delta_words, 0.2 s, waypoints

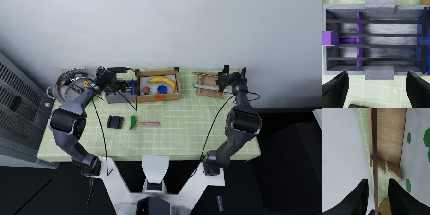R 341 770 589, -5 77 64, -13 63 -77, 21. L -229 792 524, -2 94 33, 100 0 8, 63. Camera 938, 2 89 46, 100 -2 0

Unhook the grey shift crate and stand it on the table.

R right 0 tipaway 0 close 1 L right 1 down 17 away 1 tipaway 0 open 1
